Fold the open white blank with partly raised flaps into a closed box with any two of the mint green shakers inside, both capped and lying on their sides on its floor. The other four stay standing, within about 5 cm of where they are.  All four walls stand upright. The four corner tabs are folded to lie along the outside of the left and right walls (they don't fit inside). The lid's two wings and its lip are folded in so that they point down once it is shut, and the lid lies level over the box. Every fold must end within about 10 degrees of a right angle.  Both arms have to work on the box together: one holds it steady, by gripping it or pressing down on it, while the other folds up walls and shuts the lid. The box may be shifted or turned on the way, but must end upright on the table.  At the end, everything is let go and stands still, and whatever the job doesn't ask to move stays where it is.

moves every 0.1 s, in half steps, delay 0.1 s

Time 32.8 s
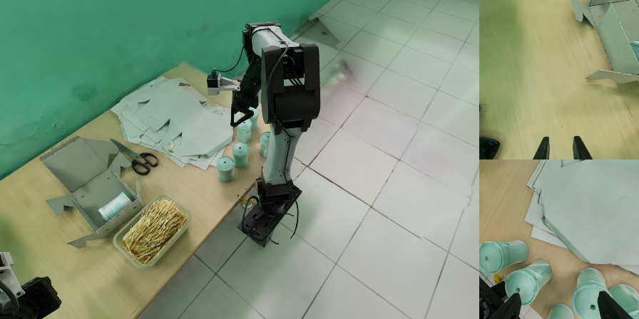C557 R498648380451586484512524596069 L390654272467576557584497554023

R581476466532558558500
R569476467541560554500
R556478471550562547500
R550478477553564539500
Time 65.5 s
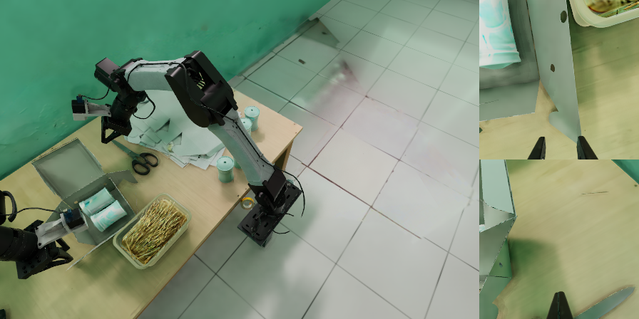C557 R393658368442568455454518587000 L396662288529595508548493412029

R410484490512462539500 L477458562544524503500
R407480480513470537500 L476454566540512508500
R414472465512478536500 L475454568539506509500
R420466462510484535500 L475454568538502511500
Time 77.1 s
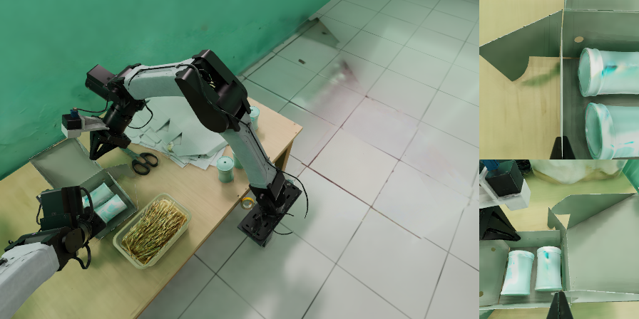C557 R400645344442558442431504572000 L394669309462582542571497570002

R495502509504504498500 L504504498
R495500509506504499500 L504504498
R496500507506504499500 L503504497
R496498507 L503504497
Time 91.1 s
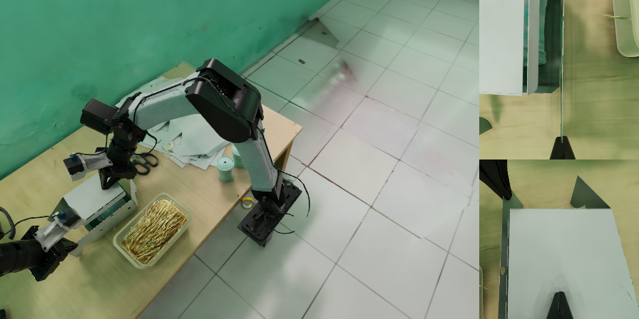C557 R408659328451576457436502577000 L395665295524589538572510432002

R502504501 L501506496
L501506496
L501506496
L501506496
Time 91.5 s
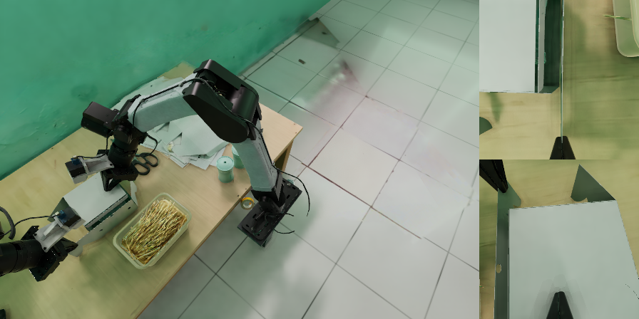C557 R408660328451576458437502577000 L395665295524589538572510432002

L501506496
L501506496
L501506496
L501506496
L501504496
L501506496
L504504493496514499499
L505504491493526499499
L502504494491536498499
R497496500 L503504497491540498499
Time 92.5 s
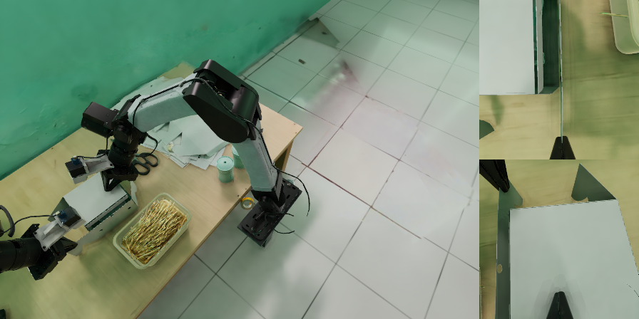C557 R408660328452577458437502577000 L395665296528590534564509424002

R497496500 L503504497491542495499
R497496500 L503504497493542496499
R497496500 L503504497493542496499
R497496500 L503504497493542496499
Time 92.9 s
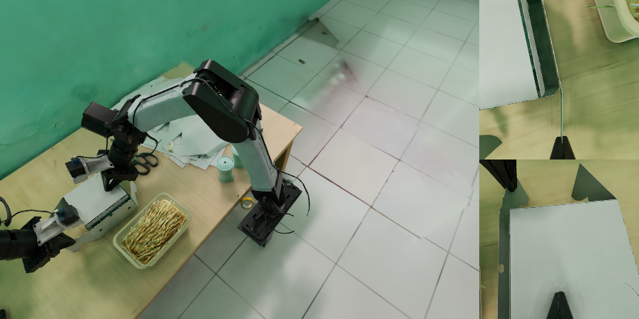C557 R408660328452577458437502577000 L393665297533591526551506414002

R497496500 L503502497493542496499
L501502498493542496499
L500502500494540498499
L499502502494538498499
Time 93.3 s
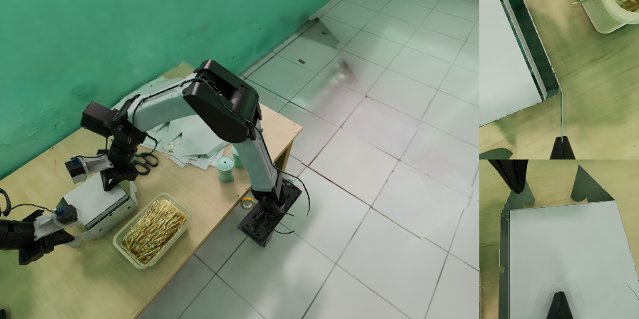C557 R408659328451576458436502577000 L392665299539590518535503406002

L497502503496530502499
L499502504497522503499
L499502502499514504535
R500500500 L499502502499510504535
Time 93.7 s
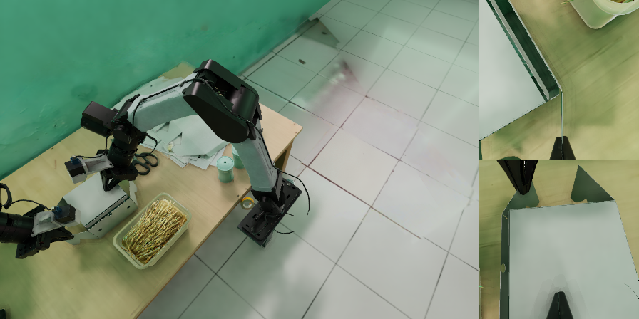C557 R408659328451576458436502577000 L391666299541591511524501403012

R506500499498500499500 L503494503502506501523
R508498499497498497500 L507476511508504499500
R517484504498498496530 L508452509510502498505
R523468506497498495530 L508436506509502495505
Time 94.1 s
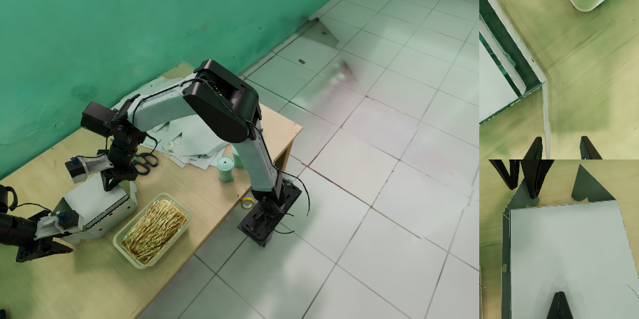C557 R409659328453577457437504577019 L391669296540592503522493403038

R532458521494498495519 L498414512512494495500
R540450530493498496500 L487398518517488496500
R550458549488502495540 L480408525516466493540
R556468557485504493540 L471422528516446490540
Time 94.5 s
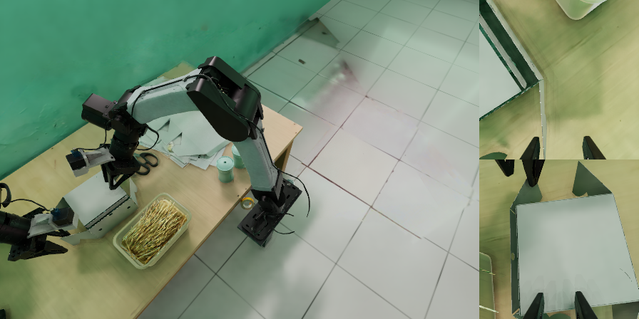C557 R412655333455578456438508578048 L389663296540591503524492403057

R560478563484504492530 L467434530514428486536
R560484563482504490510 L465438539516420484516
R550494559485504493505 L466438544518416484508
R539508553487504494500 L464440546518416484500
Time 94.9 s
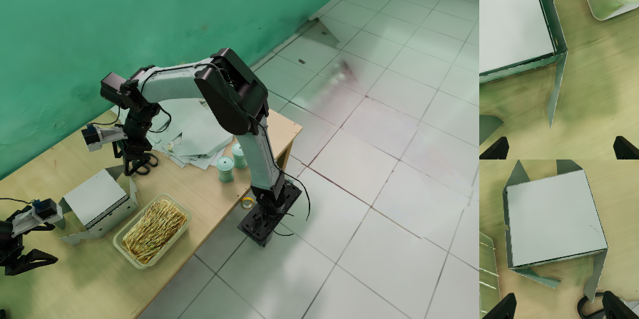C557 R419651346454577455444514582078 L383662295542590512555485418093

R523536535491502498500 L463442545521420487500
R512558520493500499500 L462444546522426489500
R507570504494498501500 L467460546525444495500
R510582498493496499500 L472474549528462500500
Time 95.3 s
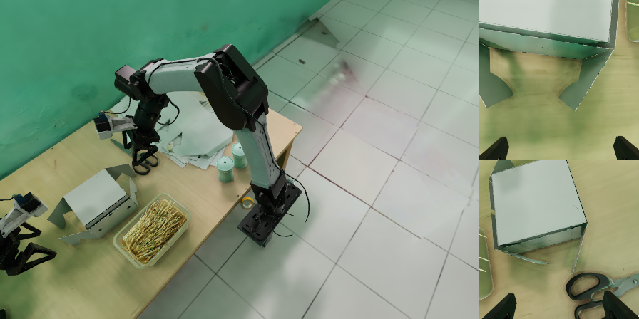C557 R421657351454576455447516583078 L378664296540589524580479445093

R512572492494496498500 L480492549530480501500
R513558490493496496500 L483500548530488504500
R512536492494498498500 L487494544529494503500
R511524493494498501500 L491490539524494499500
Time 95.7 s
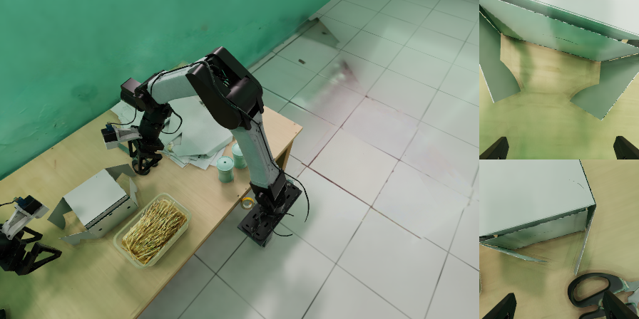C557 R422663351455576454447518583078 L378669296538589526583480448093

R512520492494498498500 L491478539524496499500
R514520493494498498500 L492474538523496498500
R514518493494498498500 L493470536523496498500
R514518493494498498500 L495466535523496498500
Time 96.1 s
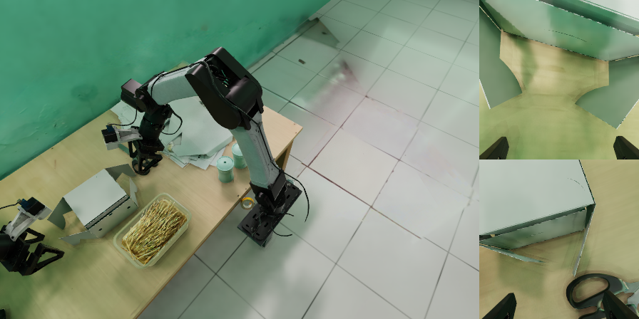C557 R422664351454576454446518583078 L377671297538589526583480448093

R512516492494498498500 L495466535523496498500
R508510496 L495466535523496498500
R504504498 L494466532521496499500
L495470525518498500500
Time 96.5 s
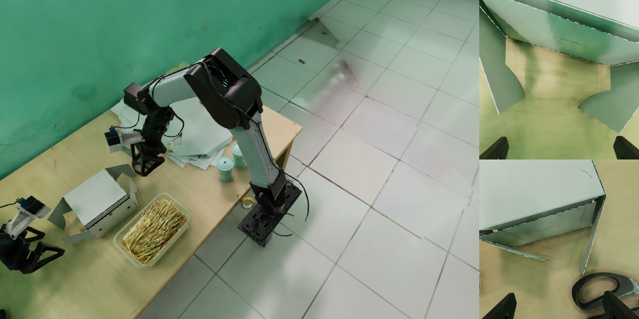C557 R423666350456576452446520582078 L377670299538587531584481448093

L496472517513498500500
L497476510509498502500
L496480507506500502500
L496486505
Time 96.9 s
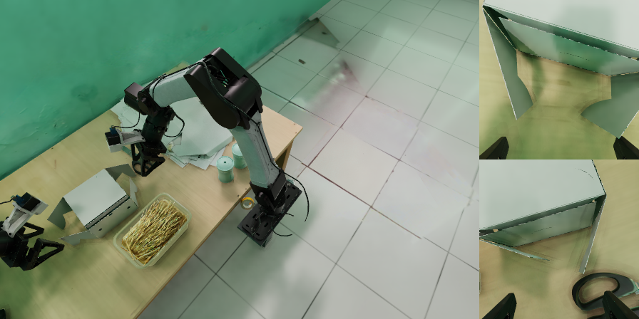C557 R423666350455575452446520582078 L377668301539585536584483449093

L499494502
hold
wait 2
R486504491498504499500 L507500511497494500500
R473508483497510497500 L514500524496488499500
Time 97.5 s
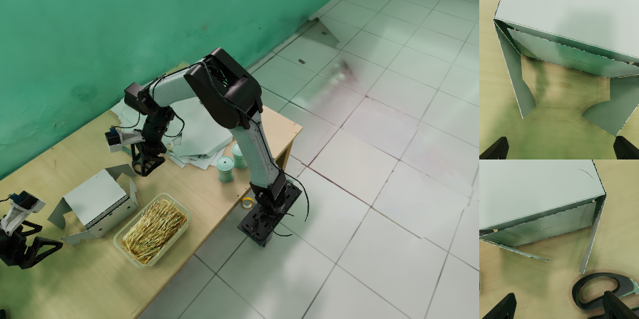C557 R423666350455575452446520582078 L377667301538585536584484449093

R466510475494512495500 L520500529494486498500
R463512469494512492500 L521502531494488498500
R466510472494514492494 L524504533494490498489
R467506478495514491494 L523504538494488498489
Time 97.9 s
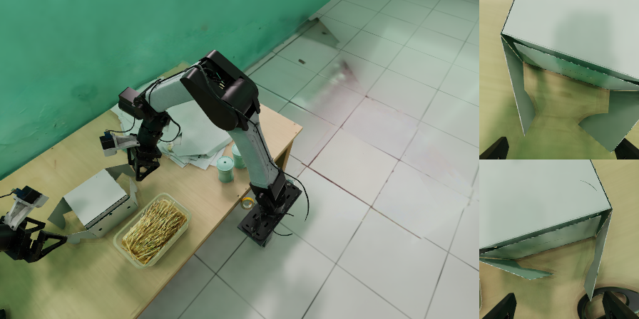C557 R419667345456575451450525583075 L379666305538585537587481455089

R470502483499512494494 L525504539496490499481
R475502487503508497500 L525506539497494500487
R473500488509498505488 L524510533501506506482
R475500487515488510489 L523510529505516509489
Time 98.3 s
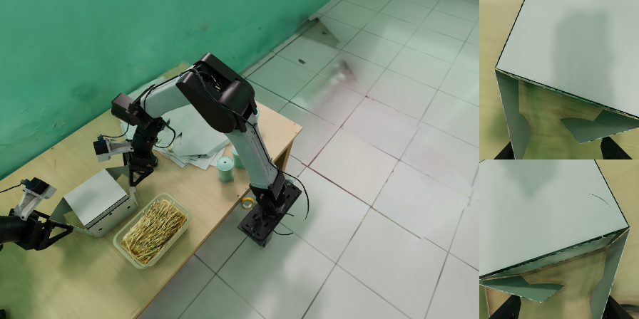C557 R417668341456575450452528583065 L383665310538585537588480457066

R479500485525472520486 L521514522513536519486
R482500485533458530491 L519514518521552525491
R483502486534456531492 L518516513521554528491
R486504489533458530500 L519516511520552527500
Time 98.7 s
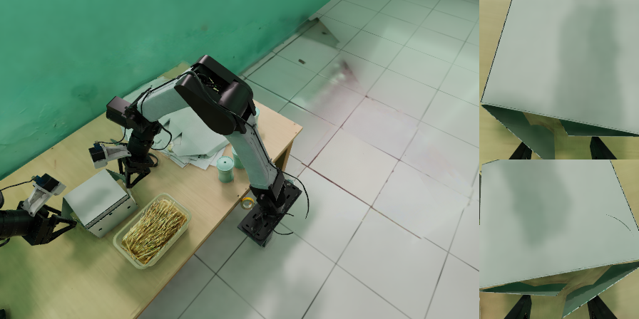C557 R415667338456574450437515577049 L386665312538584538580490441050

R489504491525470520500 L519516505513538519500
R492504494518482513500 L517518501505526512500
R493504496515490507500 L514518496501516508500
R494504498512494505500 L511518496498510506500
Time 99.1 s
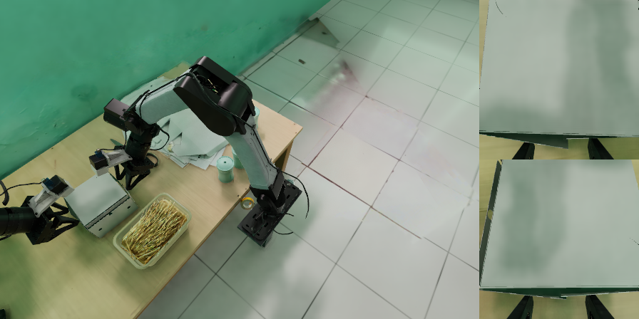C557 R414668336456575450428504569048 L387665314538584538572499430048

R494502501509498502500 L511516496499508504500
R494500501509498502500 L511516496497506503500
R496500502509500502500 L511518496497506503500
R496500502507500504500 L508514496497504503500
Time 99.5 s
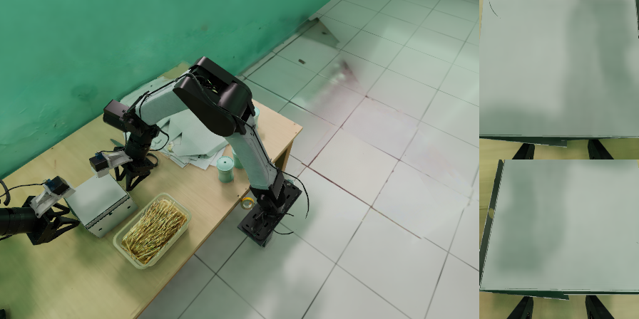C557 R414668336456575450427503569048 L388666313538585537570500429048

R496500502 L504510498
R495494503 L500506497
R495492503
R496492502
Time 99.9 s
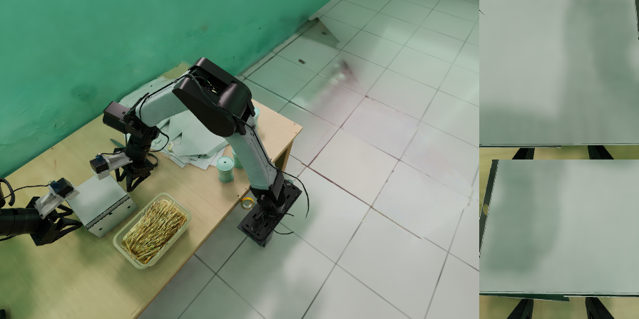C557 R414669337456576452427501569048 L389667313537585536569500428048

R497492500
R497492500
R498492499
R515488507498498499500 L492496485498502499500
R530486514498496496500 L486492470497502497500
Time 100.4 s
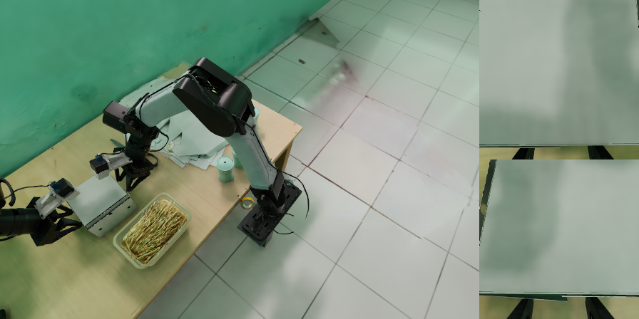C557 R414668337456576452427500568048 L389667313538585536569501427048

R543474520497496495500 L480474458495502496500
R552462522495498493500 L478458448494500495500
R553434515494500495540 L485428446494498495540
R549412504494500495540 L494406454495498496540
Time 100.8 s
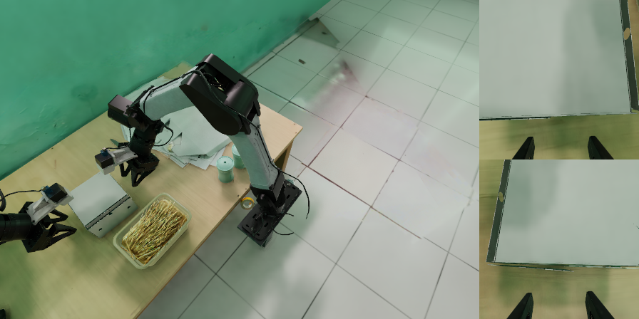C557 R420664340457577453427501568067 L386664307539586534569498427066

R543400489494500498527 L508394460500500497528
R538400482494500501507 L516396459501500498508
R531424481494500501500 L517422464501498498500
R521444484494500501500 L512442476501498498500
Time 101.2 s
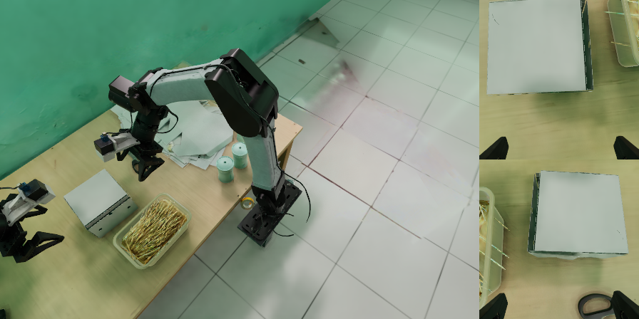C557 R425649339455577454427498568093 L388648302537586536568501427093

R509470489 L503468487
R505484494493500499500 L498484493
R503490497493502499500 L498490496
R500490497 L497490497
